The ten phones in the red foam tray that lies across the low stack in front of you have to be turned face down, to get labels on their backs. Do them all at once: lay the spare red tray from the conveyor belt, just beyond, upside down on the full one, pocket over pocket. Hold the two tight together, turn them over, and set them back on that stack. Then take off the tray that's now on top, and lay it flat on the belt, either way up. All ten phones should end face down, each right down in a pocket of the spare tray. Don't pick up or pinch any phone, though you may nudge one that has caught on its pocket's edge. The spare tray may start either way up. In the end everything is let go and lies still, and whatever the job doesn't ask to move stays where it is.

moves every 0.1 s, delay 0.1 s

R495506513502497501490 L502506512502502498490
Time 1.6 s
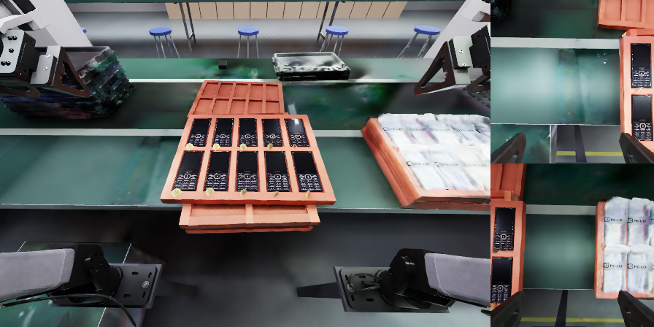C552 R589541324502587550600497501092 L412542325502588547600498500092

R490513526504495502490 L504513525505503496490
R487518537506493503495 L506517536507505495495
R487513532506494503500 L507511532507505495500
R486509536509493504490 L509507535510506494490
R484508539510493505490 L511506538512507494490
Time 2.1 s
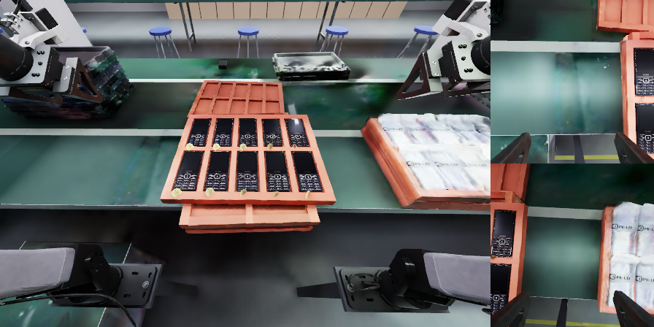C552 R587547332499586551600498506079 L412549333506587549600495498078

R481513545511491506494 L512511543512508493495
R484510536508493505500 L510507535510507494500
R484509537509493505490 L512506536510508494490
R482508539511493505490 L513505538511508493490
R479513544511492505495 L514509543512509493494
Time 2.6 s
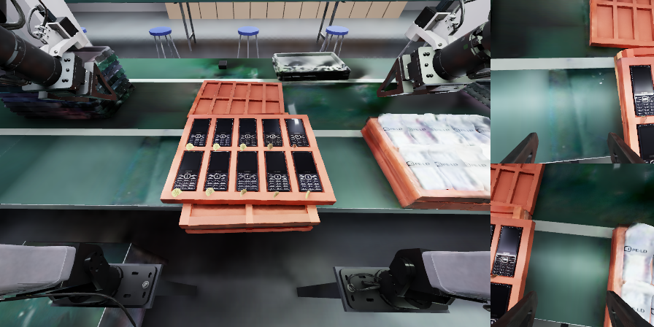C552 R583553343492582556599502512067 L413554343512583555599490493066

R483510535508493505500 L513507534510508494500
R483508537509493505489 L513506535511509494490
R482507539510493505489 L514504538512509494490
R479512543511492506495 L514509544512510493495
R482510533508493505500 L513507534510509494500
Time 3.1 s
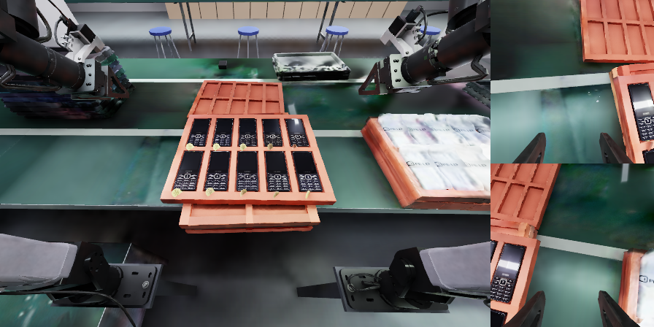C552 R578560357484577561598505520054 L415561356521577561598484486054

R482509534509493505490 L513506534510509494490
R481507538510493505490 L514504536512510494490
R478512543510492506494 L515508542513511494495
R481510533508493505500 L514506532510510495500
R481508534508493505490 L515506532510510495490
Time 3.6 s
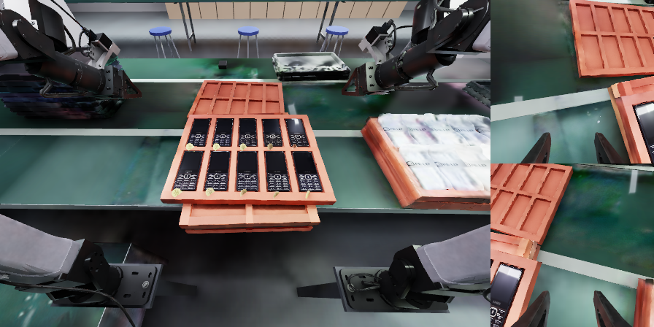C552 R574567368478573564596507526044 L416568367528571564596480480044

R480506536510493506490 L515505535512511495490
R478510543511492506495 L516508542513512494495
R481504534509493505500 L514504533510510495500
R481500536511493505490 L514500534512510496491
R480495540513493505490 L515494538514511496491
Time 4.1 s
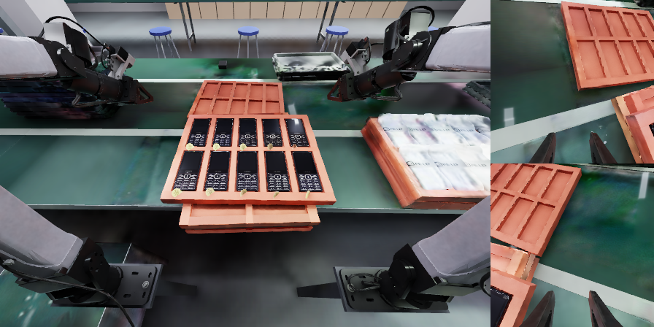C552 R570576378471571565595510531033 L418577377536567565593476473032

R478498548514492506495 L516496545516512495495
R481497537511493505500 L514493536514510496500
R481498536511493505491 L514494535514510496491
R480497538512493505491 L515492539515511496491
R477500546513492506495 L515496546515512496495
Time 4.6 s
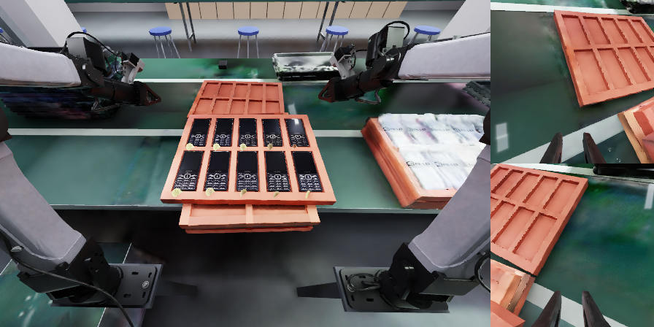C552 R566582390465565568592511537020 L420583388543560567590475465020

R480500535510493505500 L514496535512511496500
R480502534509493505492 L515498532512511496492
R480500536510493505492 L515497534513511496493
R478503544512493505500 L516500542515512496500
R480502532510494504500 L515499532512510497500
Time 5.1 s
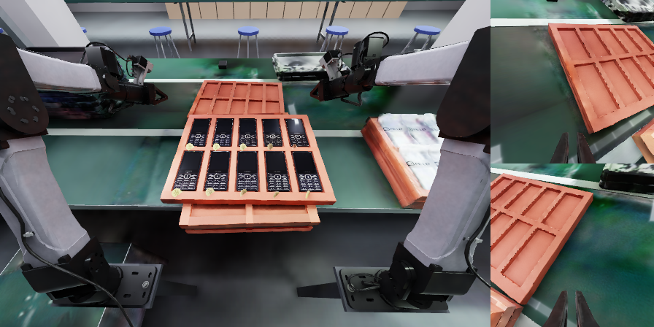C552 R562588403460559570590511543009 L422589401550553568586474456009

R480507530509494504500 L515502530511510497500
R480506533509493505500 L515502532512511497500
R480507541511493505500 L515504540514511497500
R482506530509494504500 L514504528511510498500
R482512525507494504491 L516509524509509498491
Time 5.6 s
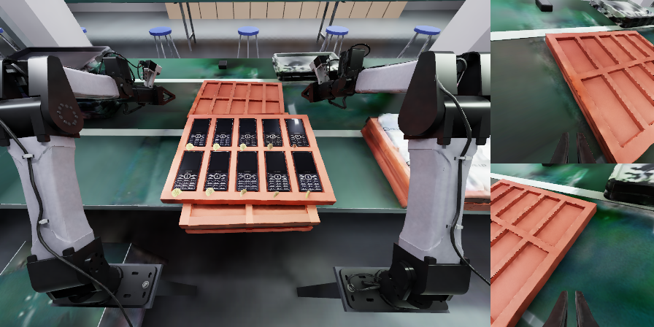C552 R558596415455553572588510547009 L423596413556546569582476449009

R482513527508494504491 L516511526510509498491
R482514532509495503500 L516512531511509498500
R484513524507495503500 L514511523509508499500
R485512518505496503500 L514511517507507499500
R486507517506496503500 L513505516507506499500
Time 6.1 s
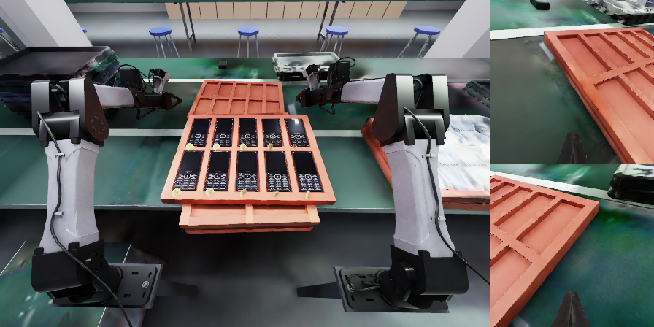C552 R555606424453550572586509550000 L426606422560542568580477444000

R487504517507496503500 L512502517508506499500
R487506515506496502500 L512504514507506499500
R487506512505497502500 L512505510506506499500
R487504510504497502500 L512503508505506499500
R487503509504497502500 L512501508505506499500
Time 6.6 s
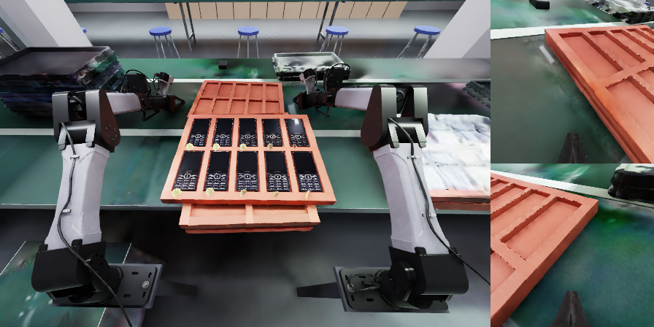C552 R555611429452548573586508551000 L426611427561540569579479442000

R488502509504497502500 L511500508505505499500
R488503508504497502500 L512502506504505499500
R489505507503497502500 L511505505503505499500
R489503505503497502500 L511503503503505499500
R489501504503497502500 L510501501502505499500
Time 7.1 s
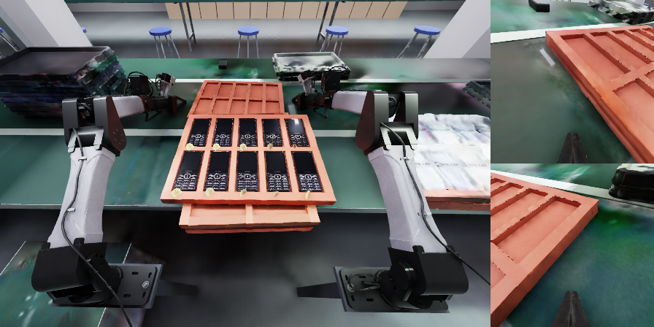C552 R554613431452546574586507551000 L427612429561538570579481441000

R489498503502497502500 L510500499502505499500
R489498503503497502500 L510499499502505499500
R489498502502497502500 L510499499502505499500
R489500501502497502500 L510499499502505499500
R490500501502497502500 L509500500501504499500
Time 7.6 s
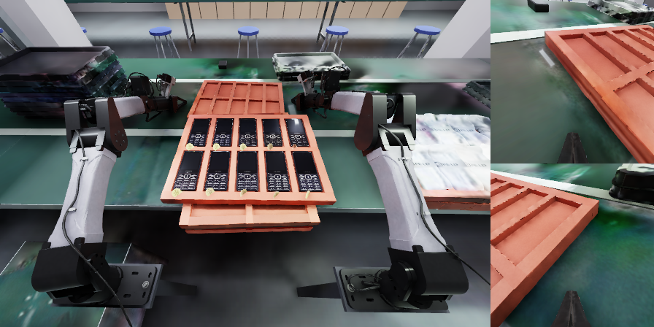C552 R553613431451546574585507552000 L427612430562537569578482440000

R493498502502498502500 L507500499501503499500
R497496502 L503500499
R501496502
R502496501
R502498501 L498501500
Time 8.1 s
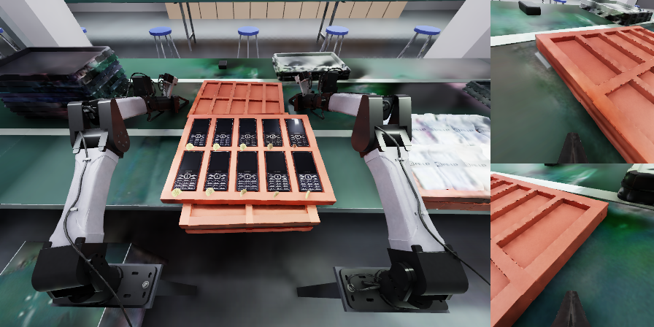C552 R551613432448544574584508554000 L430612429565536567576482437000

R502499500 L498501500
R502500500 L498501500
L498501500
L498501500
L498501500
L498501500
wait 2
R487500498500498500500 L514502499499502500500
R473500495500496500500 L528502498499504500500
R465500493500495500500 L536502497499506500500
R458500492499494500500 L541503497499506500500
R461500491499494500500 L537502496499506500500
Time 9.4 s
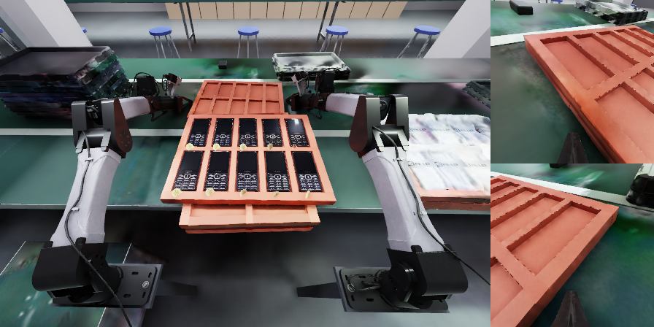C552 R544612431446543572582507557000 L438612429567536565573482434000

R467500492499495500500 L530501497499505500500
R464491490499493500500 L533493495499506500500
R460483489499493500500 L536484495499506500500
R461464489499493500500 L536466495499506500500
R461447489499493500500 L536448495499506500500
R462426486499492500500 L536428491500506500500
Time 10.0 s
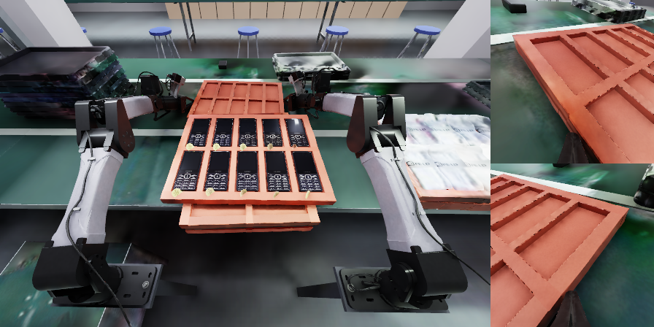C552 R544612431447545572583507556000 L438612429567537565574481435000

R462428486501491501500 L536430491503507499500
R462434486503491502500 L536434493505508499500
R462426484504491502500 L536422491506508499500
R462441483503491502500 L536434490505508499500
R462449484503491502500 L535439491506508499500
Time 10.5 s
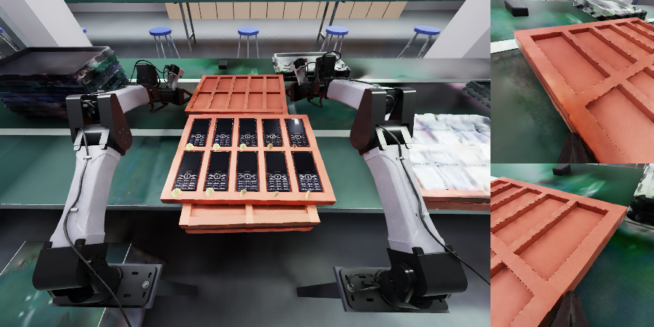C552 R544600430448547572583508555000 L438604428566542563575477437000

R463434481503491502500 L535419489508508499500
R463441482503491502500 L535424489508508499500
R462446483503491502500 L535430490509508499500
R462451485504491502500 L535438493510508499500
R463437481504490503500 L535428488508508499500
